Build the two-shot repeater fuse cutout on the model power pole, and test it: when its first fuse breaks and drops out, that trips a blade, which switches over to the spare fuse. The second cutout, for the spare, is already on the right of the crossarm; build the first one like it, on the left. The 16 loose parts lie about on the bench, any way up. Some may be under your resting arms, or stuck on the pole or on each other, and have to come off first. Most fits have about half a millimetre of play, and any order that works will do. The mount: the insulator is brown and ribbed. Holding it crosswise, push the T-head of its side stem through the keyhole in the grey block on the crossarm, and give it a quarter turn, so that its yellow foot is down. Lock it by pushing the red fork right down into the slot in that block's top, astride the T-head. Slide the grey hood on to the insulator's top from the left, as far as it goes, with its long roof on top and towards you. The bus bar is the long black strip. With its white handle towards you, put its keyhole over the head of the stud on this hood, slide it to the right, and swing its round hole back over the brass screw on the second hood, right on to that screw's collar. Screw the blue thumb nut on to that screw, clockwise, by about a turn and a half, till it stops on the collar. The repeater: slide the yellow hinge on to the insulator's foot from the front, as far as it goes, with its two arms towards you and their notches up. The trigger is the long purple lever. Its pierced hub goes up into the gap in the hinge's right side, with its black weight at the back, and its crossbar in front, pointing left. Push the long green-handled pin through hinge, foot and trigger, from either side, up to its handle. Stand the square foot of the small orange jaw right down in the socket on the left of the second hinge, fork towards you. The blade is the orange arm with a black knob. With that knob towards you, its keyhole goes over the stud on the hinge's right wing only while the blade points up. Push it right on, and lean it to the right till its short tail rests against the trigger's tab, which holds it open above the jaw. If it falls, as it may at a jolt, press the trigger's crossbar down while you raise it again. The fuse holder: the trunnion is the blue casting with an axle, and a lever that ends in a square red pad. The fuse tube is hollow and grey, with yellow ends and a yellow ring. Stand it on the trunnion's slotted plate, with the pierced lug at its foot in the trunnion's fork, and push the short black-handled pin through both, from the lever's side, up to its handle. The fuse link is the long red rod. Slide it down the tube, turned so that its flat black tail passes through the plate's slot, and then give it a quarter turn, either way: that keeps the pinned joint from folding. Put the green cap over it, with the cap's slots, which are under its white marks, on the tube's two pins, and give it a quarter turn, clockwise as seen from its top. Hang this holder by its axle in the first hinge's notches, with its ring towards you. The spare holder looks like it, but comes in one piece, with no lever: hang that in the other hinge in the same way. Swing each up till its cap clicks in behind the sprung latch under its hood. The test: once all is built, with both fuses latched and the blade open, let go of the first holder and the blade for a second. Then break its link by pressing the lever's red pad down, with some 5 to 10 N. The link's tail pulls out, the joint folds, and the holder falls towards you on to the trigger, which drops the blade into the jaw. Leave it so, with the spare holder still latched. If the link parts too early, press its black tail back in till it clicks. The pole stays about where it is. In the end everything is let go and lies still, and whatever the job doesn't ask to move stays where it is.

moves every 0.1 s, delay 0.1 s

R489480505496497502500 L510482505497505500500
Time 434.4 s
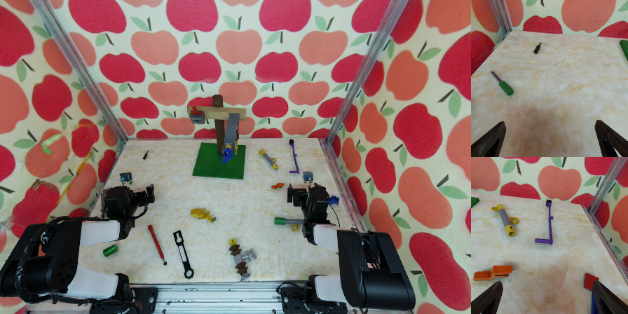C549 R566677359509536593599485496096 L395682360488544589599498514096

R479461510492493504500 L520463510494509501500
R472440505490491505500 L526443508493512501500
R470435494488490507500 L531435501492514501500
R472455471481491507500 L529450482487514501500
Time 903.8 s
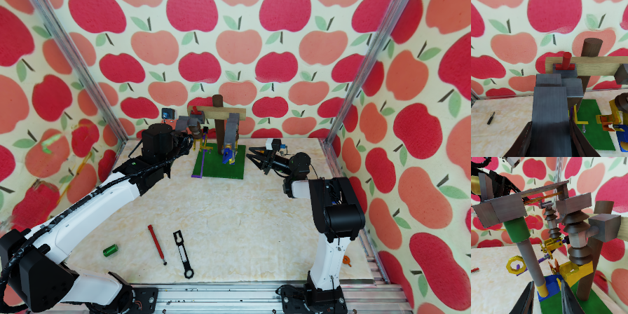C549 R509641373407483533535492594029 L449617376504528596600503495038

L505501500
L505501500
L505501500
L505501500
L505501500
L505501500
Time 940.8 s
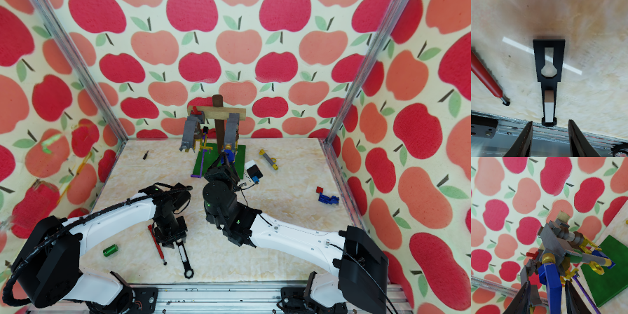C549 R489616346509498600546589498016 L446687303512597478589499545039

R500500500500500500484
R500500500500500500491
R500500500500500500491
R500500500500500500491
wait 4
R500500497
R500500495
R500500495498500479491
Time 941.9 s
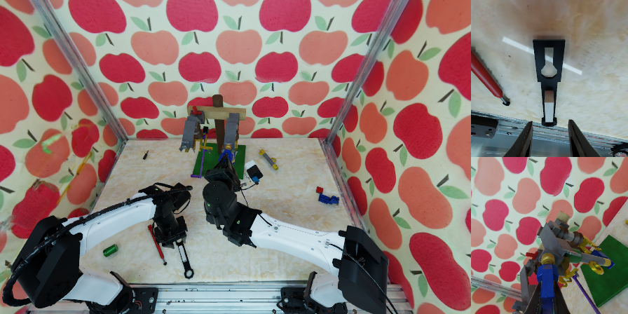C549 R489616346509498600546589498010 L446687303512597478589499545039

R501500496495501457491
R501500497494501439491
R500500497493501429491
R500500497492501424491
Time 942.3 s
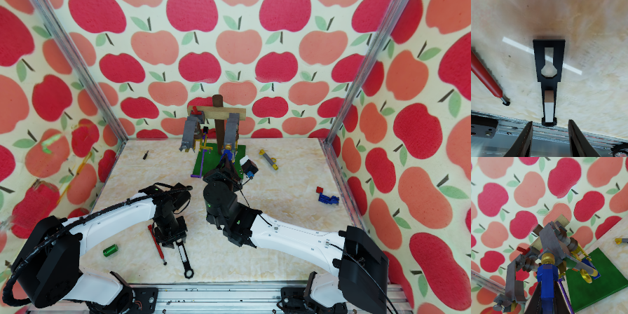C549 R489617346508497600579561495010 L446687303512597478589499545039

R500500497492501422491
R500500497492501421491
R500500497492501420491
R500500497492501420491
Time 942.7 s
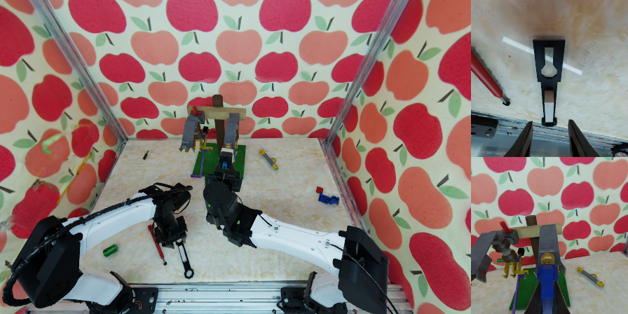C549 R490617346507498600599492493010 L446687303512597478589499545039

R500500497492501420491
R500500497492500420491
R500500497491500420491
R500500497492501421491
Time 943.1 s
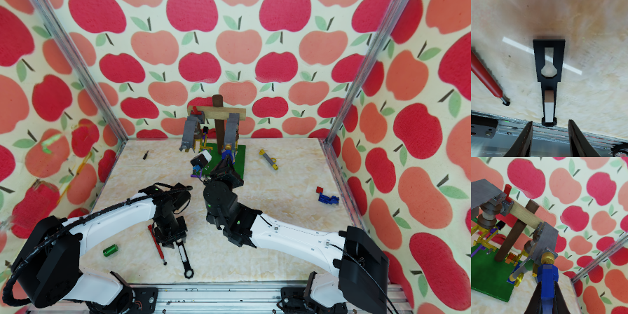C549 R490617345506499600574433494010 L446687303512597478589499545039

R500500497492501420491
R500501498494501441491
R499500498496500463491
R499500498497500481491
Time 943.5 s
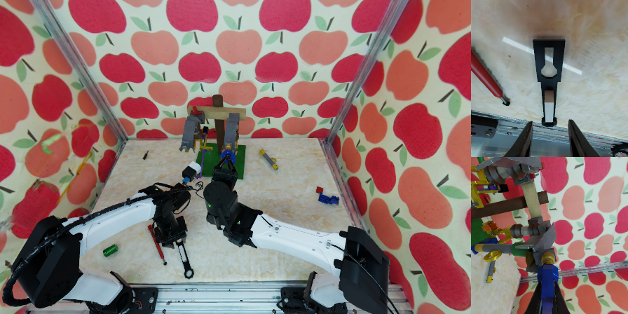C549 R491617345506500600513401499010 L446687303512597478589499545039

R499501498498500490491
R500501498499500494491
R500501498499500496491
R500501498499500497491
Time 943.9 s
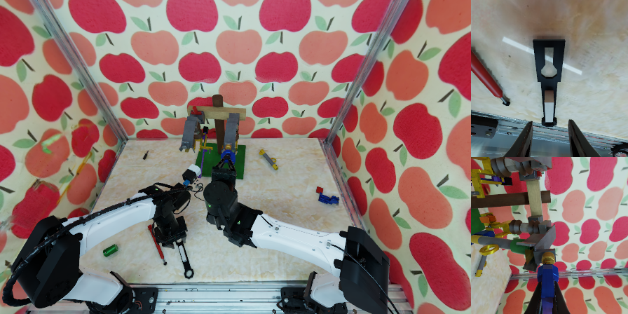C549 R491617345506500600507400500010 L446687303512597478589499545039

R500501498
R500500498
R500501498
R500501498
R500501498
R500501498
R500500496499501494491
R500500495498501490491
R499500494498500487491
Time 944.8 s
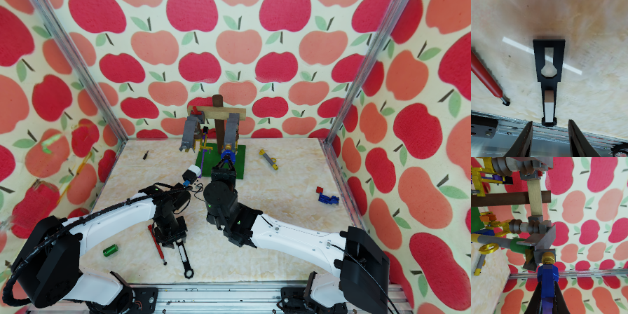C549 R491617345506500600503400500010 L446687303512597478589499545039

R499500494498500486491
R499500494498500485491
R500499494499501486491
R500498495499501490491
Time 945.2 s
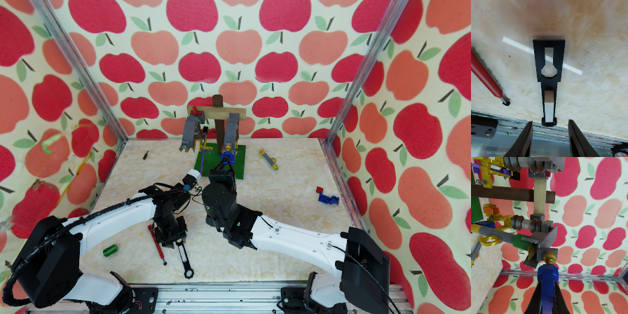C549 R490618344506502600489401502010 L446687303512597478589499545039

R500498496500500494491
R501497497
R501497497
R501496498
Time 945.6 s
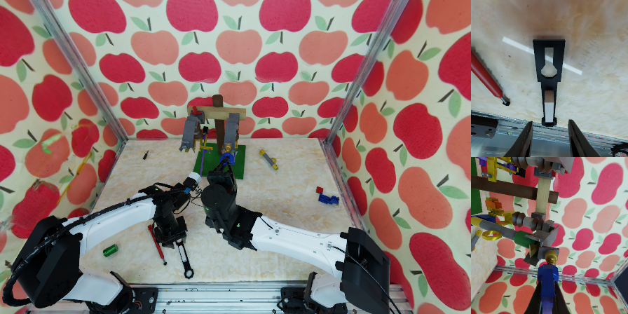C549 R490618343506502600482402503010 L446687303512597478589499545039

R500496498
R500496498
R500496498
R500496498
R500496498
R500496498
R501496499
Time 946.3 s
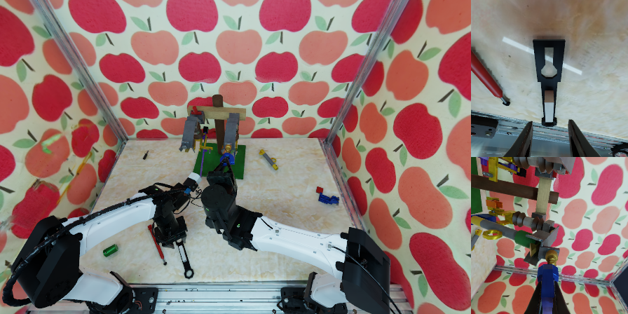C549 R490618343506502600482402503010 L446687303512597478589499545039

R501496499
R502496499
R501497499
R501497500
R501497500 L501507498
R501497500 L501514497
R501497500 L502519496
R501497500 L503519498
R501497500 L505517500
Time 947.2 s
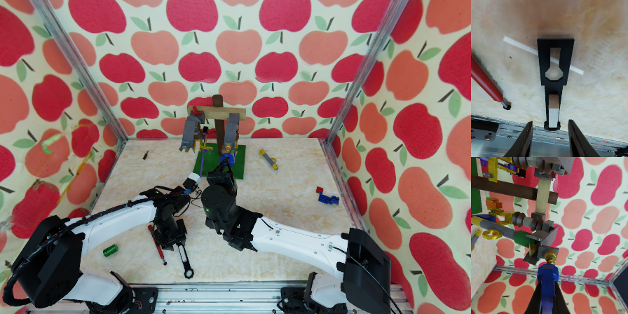C549 R490618343506502600482402503010 L445690301512597477590499544039

R501498500 L505516501
R501498500 L505515500
L504513500
L504513500
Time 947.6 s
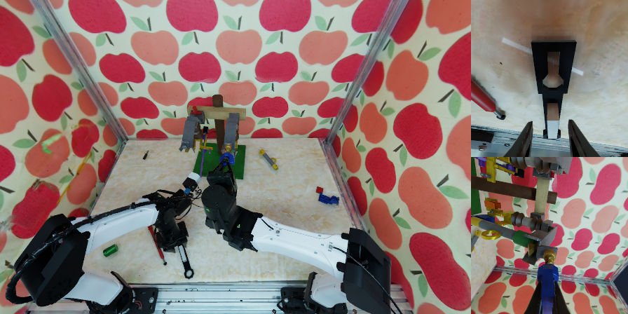C549 R490617343506501600483401502010 L446694301512597478590499544039

L504513499
L503512499
L503510499
L502507500
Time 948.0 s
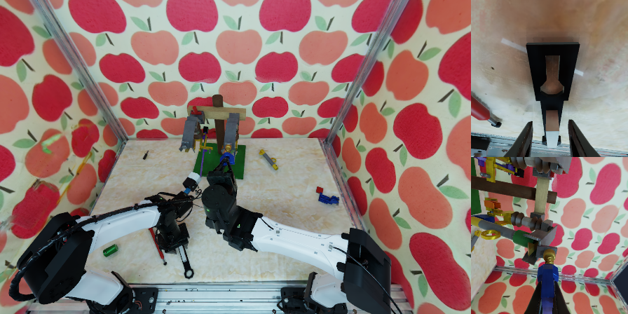C549 R490617343506501600483401502010 L446696300512597478590498544038

L502506500
L502505499
L502505499
L501505498
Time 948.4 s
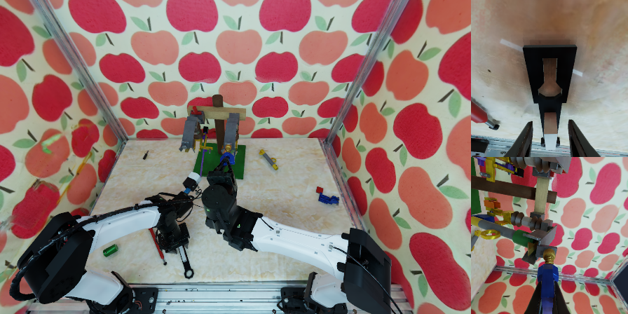C549 R490617343506501600483401502010 L447696301513597479590498544038

L501505499
L501505499
L501505499
L501505499
L501505499
L501504499
L501502499
L501501499
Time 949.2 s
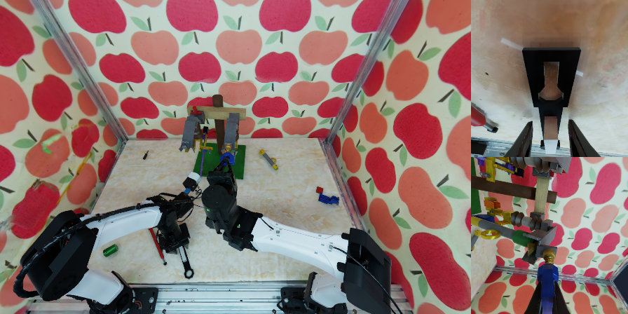C549 R490617343506501600483401502010 L447697301512597478589499545038

hold
hold
hold
hold
L501500499500500500462
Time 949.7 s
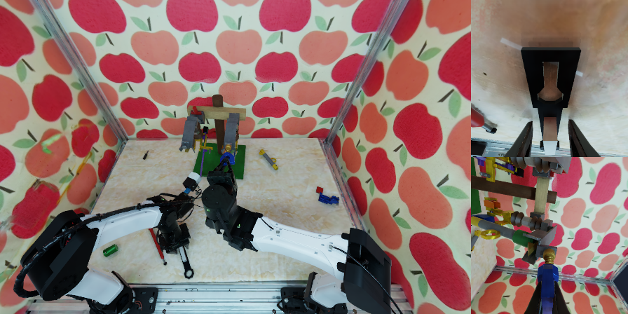C549 R490617343506501600483401502010 L447697301512597478589499545038

L500500499500500500462
L500500500500500500484
L500500500500500500489
L500500500500500500489
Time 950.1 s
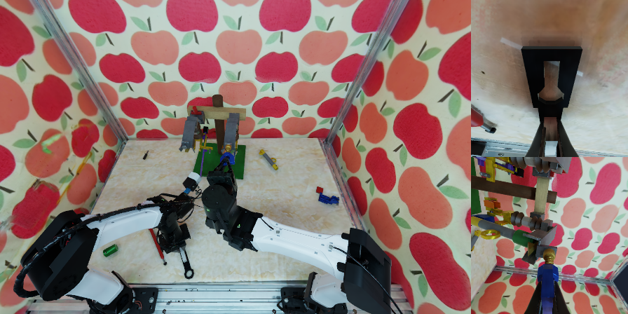C549 R490617343506501600483401502010 L447697300512597478589499545012

L500500500500500500489
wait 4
R499500491
R498500481
R493495482499495503491
R490492487499491505491
R489488498497487507491
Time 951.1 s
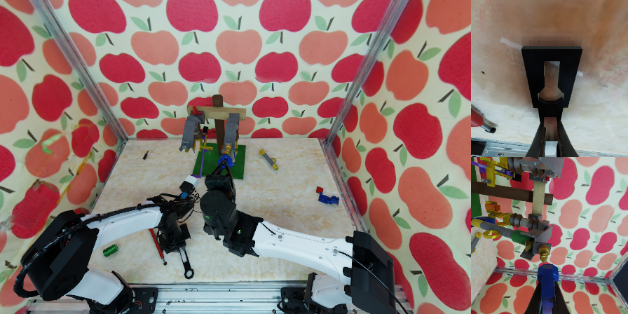C549 R489615338504501600486401501010 L447697300512597478589499545012

R484484504495482510491
R481480504493478512491
R481481503492477513491
R481486498490476512491 L499486500
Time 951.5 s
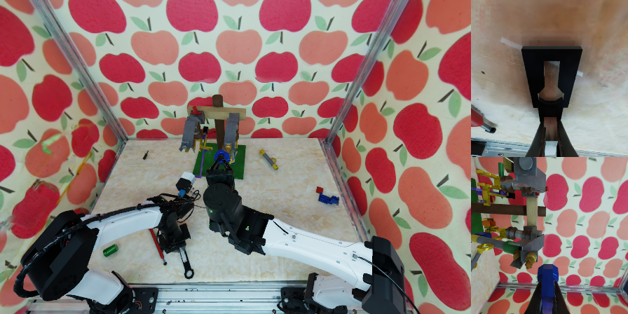C549 R487606338487503599499400503010 L447697300512597478589499545012

R480490495488475511491 L498472501
R482493492486476511491 L500461503501499500490
R484493489485476512491 L502454508504498498490
R487494485483477512491 L507465516511497496490
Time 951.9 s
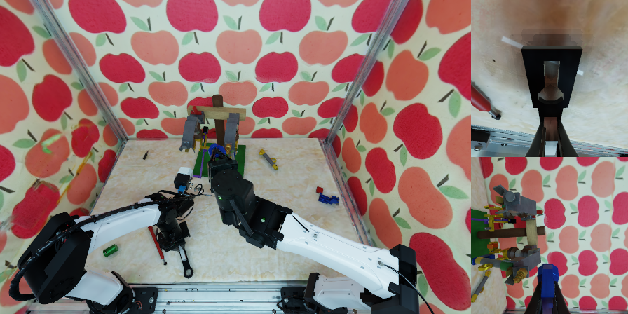C549 R483600337465509593510401513010 L448690302513597479589497545012

R489495482482477512491 L510477523517496494490
R492496478481478511491 L513484531521494492490
R494498475480479511491 L517484541526493490490
R496499472478479511491 L518482544528492489490
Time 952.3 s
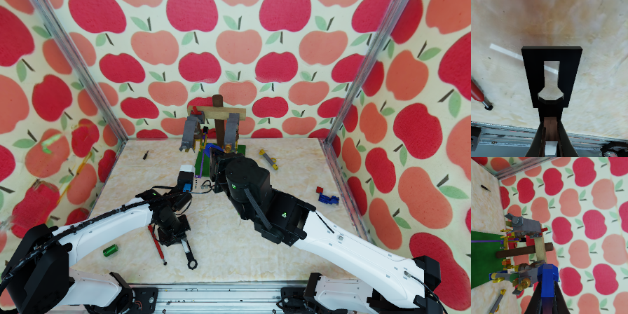C549 R483595332447516583518406529010 L451685308521598494586485548012

R498499470477480510491 L520478547529491488490
R497503478482485507491 L520472547529491487490
R495507485487490503491 L520467548530490485490
R494512493491494500491 L520461547530490484490
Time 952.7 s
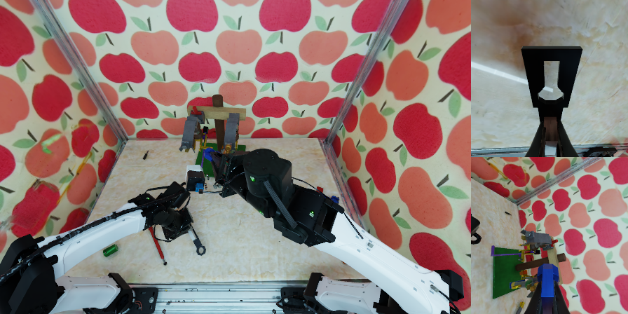C549 R484592326434521573522413544010 L455682316529595514581468549012

R494511498494496499491 L519457546530489483490
R495507500496498500491 L519451545530489482490
R496505501497499500491 L518448543530489482490
R496505501497499500491 L516442541530489481490
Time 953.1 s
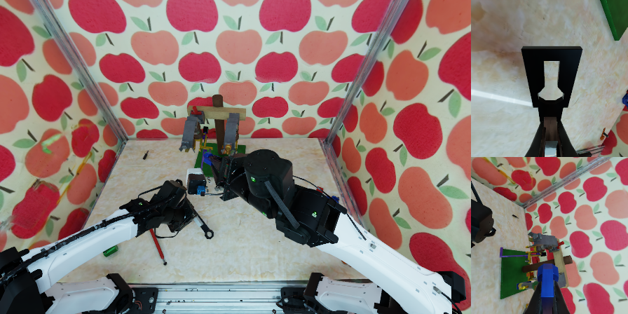C549 R484594324432523570520415548010 L460673327540583540569444546012

R496505501497499500491 L515438539530489480490
R496505501497499500491 L512434536530489478490
R496505501497499499491 L510431533529489477490
R496505501497499499491 L507442525524492482490
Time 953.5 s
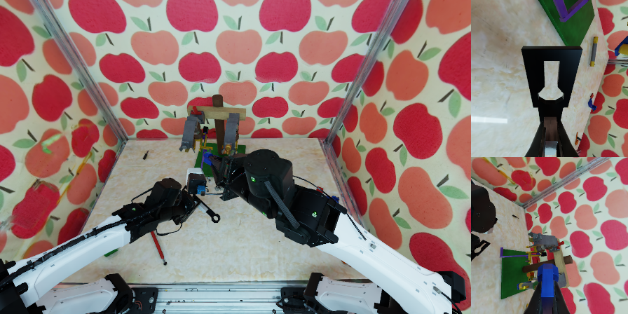C549 R484594324432524570520415549010 L464662334547566559555426538012

R496505501 L506439523524492482490
R496504501 L504435520524491480490
R496504501 L503443517521492483490
R496504501 L501436515522492481490
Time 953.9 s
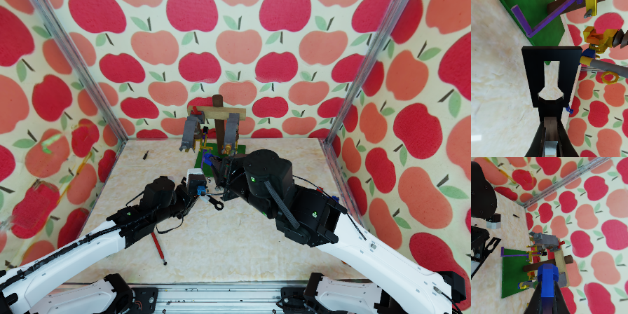C549 R484594324432524570520415549010 L465652338551550570543415530012

R496503501 L499431514524492479490
R496503501 L498439511521493482490
R496503502 L496433509522493480490
R495504502 L494429507523493478490
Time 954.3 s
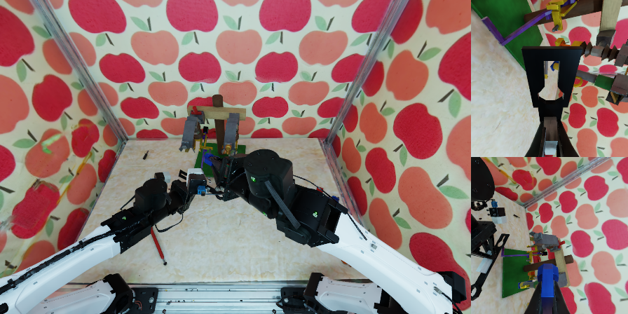C549 R484594324432524569520415549010 L465642340553535577530407522012

R495504502 L494436505521493480490
R495504502 L492435503521494480490
R496504502 L492438501520494481490
R496504502 L490440500519494482490
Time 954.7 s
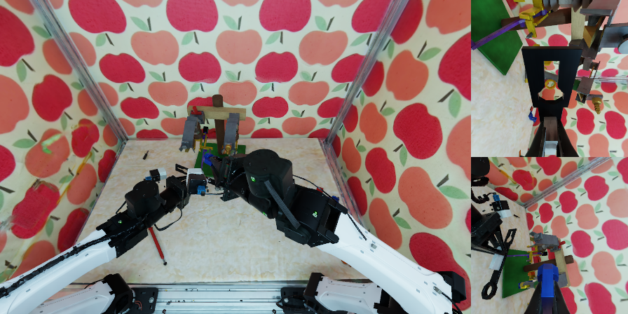C549 R484594324432525569520416550010 L465633340553519582517402512012

R496503502 L490443499518495483490
R497502501 L491449499515496486490
R498502502 L493458503513496489490
R498502501 L495464506511497491490
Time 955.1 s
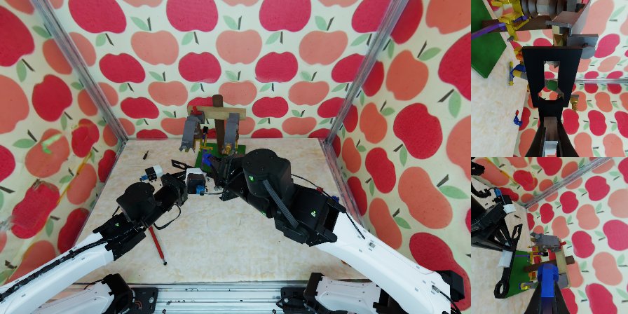C549 R483594324432525569520416550010 L464626340553509584509401506012

R498503501 L496466509511497492490
R498503501 L497468511510497493490
R498503501 L497466511510497493490
R498503501 L497463511511498492490
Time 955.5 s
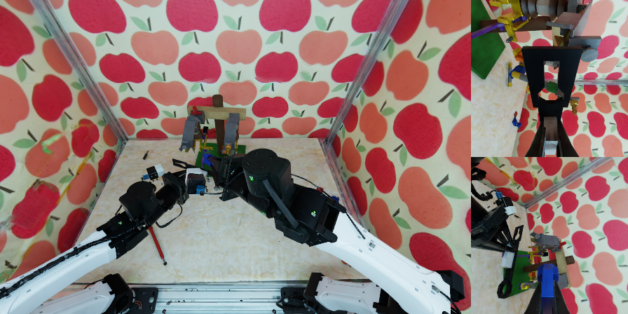C549 R483594324432525569520416550010 L464628343552510585509401507012

R498503501 L497459509512498492490
R498503501 L496457506512498492490
R498502501 L497457503512499492490
L497457502512499492490
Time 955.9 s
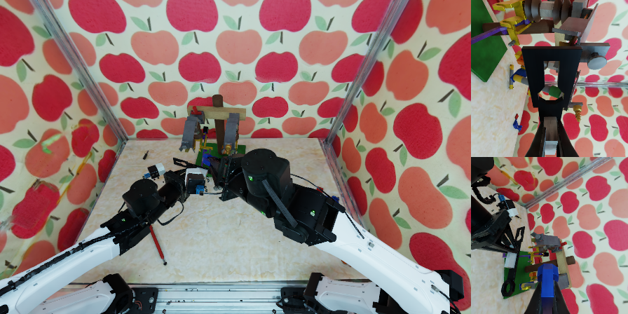C549 R483595324432526569519416551010 L464628344551510585509401507012

L497459502512499492490
L497459502512499492490
L497460502512499492490
L496461502511499493490
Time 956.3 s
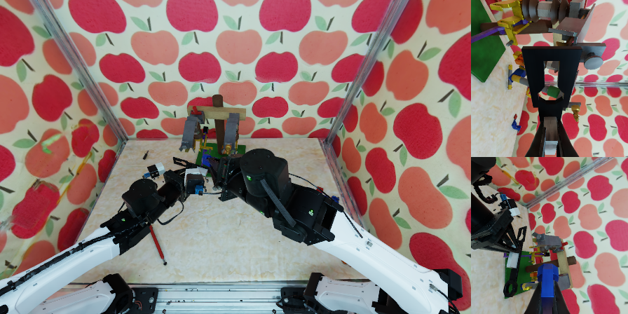C549 R482595324432526568519416551010 L464628344551509585508401506012

L496461502511499493490
L496462502511499493490
L497462502511499493490
L497462502511499493490
L497462502511499493490
L497462502511499493490
L497462502511499493490
L497465501510499493490
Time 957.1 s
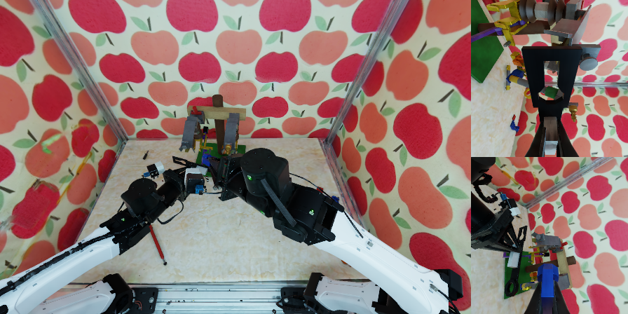C549 R483595324432526568519416551010 L464625345551506586506400503012

L498473500508500495490
L498484499505500497490
L498490499503500498490
L499491498503500499490
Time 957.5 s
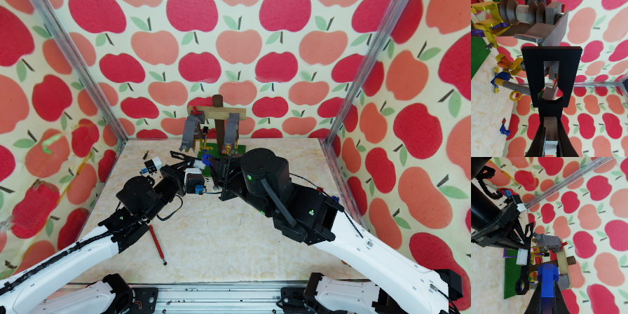C549 R483595324432526568519416551010 L464620345551501586503400499012

L499491498503500499490
L499491498503500499490
L499491498503500499490
L499491498503500499490
L499492498503500499490
L499493498
L499495499
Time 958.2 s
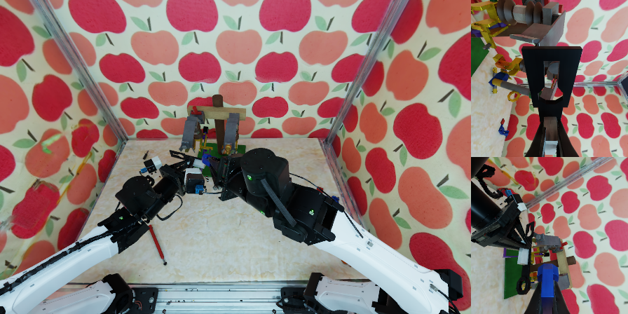C549 R483595324432526568519416551010 L464619345551499586502400497012

L499497499
L499498499
L499498499
L499498499
L499498499
hold
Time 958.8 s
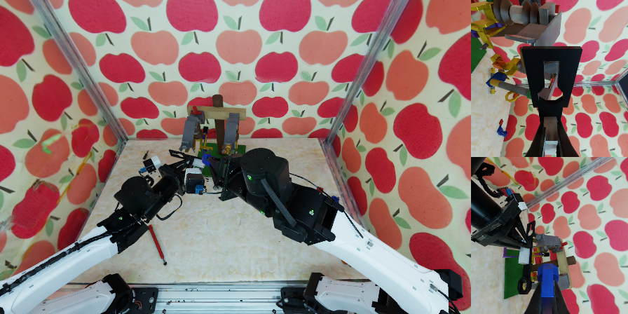C549 R483595324432526568519416551010 L464618345551498586502400497012

hold
hold
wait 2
L501501506
L502501509
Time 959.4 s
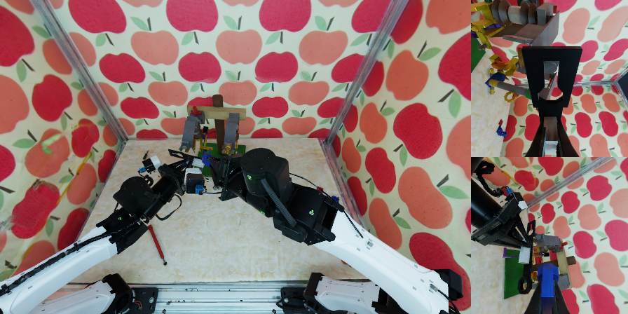C549 R483595324432526568519416551010 L463618345551498586502400496012

L504502512
L505505511
L505507510499502501490
L505505509
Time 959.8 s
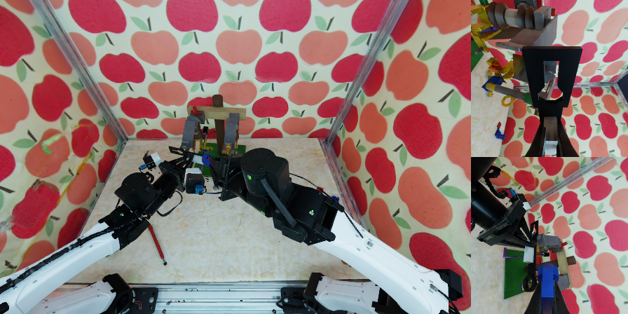C549 R483595324432526568519416551010 L464617348550497586502400496012

L505503510
L506503510
L505504507
L504505505
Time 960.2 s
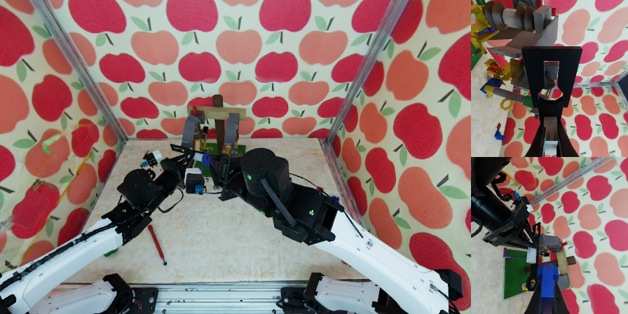C549 R483595324432526568519416551010 L464617351551497586502400496012

L503505503
L503505502
L503505503
L503505503
L503505503
L503506503
L503506503
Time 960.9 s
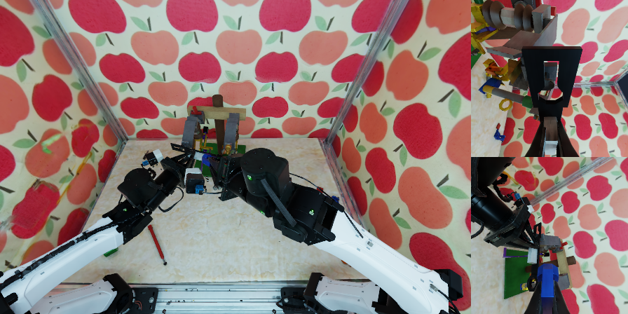C549 R483595324432526568519416551010 L464617351551497586502400495012

L502505502
L502504501
L502504501
L502503501
L502503501
L502504501
L502503501
L502504501
L502504501
L502504501
L502504501
L502504502
L502504502
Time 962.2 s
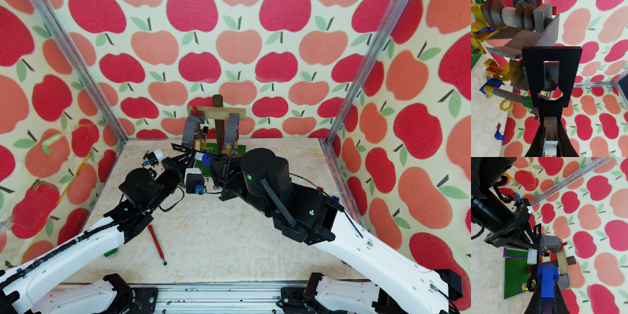C549 R483595324432526568519416551010 L465617351551497586502400496012

L502503502
L501502501
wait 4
L501501501
L501501502
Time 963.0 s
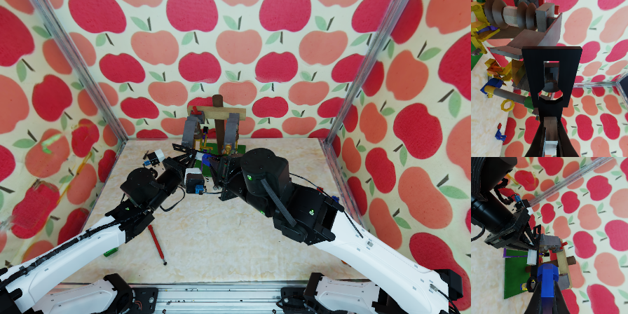C549 R483595324432526568519416551010 L465618351551498586502400496012

L500500502
L500499502
L500498502
L500498502
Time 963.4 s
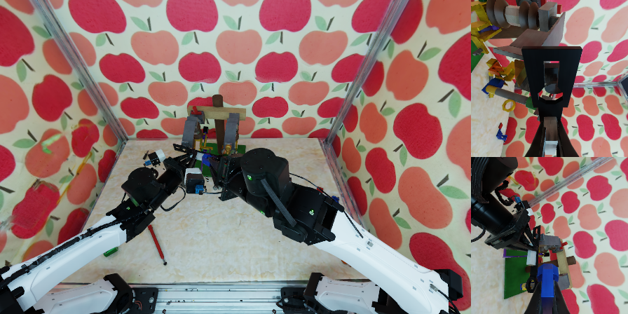C549 R483595324432526568519416551010 L465619352552498586502400497012

L500498504
L500499505
L501499507
L500499509
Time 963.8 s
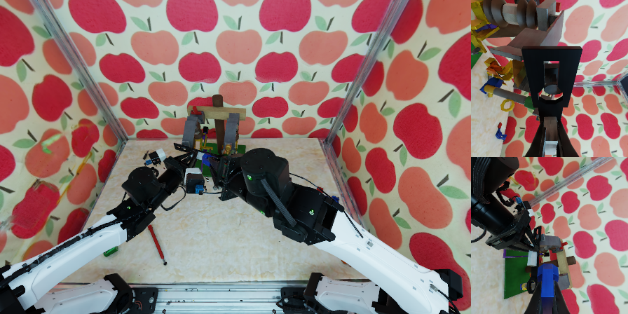C549 R483595324432526568519416551010 L466618352553497585502400496012

L500501509
L499503508
L498504508
L498504507
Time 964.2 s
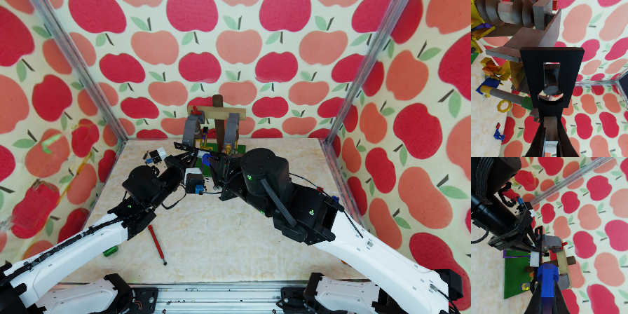C549 R483595324432526568519416551010 L466617353553497585502400495012

L498504507
L498504507
L497503507
L497504507
L497504506
L497504506
L497504507
L497504507
L497504506
L497503505498499501490
L496503504
L496503503498500501490
L495503502497501502490
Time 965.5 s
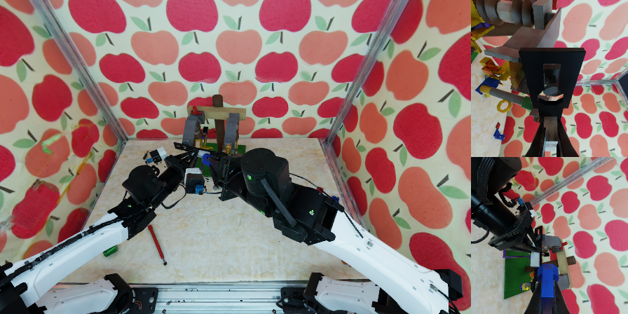C549 R483595324432526568519416551010 L467617353553497584501400495012

L495503501497501502490
L494503500497501502490
L494502501
L495502501
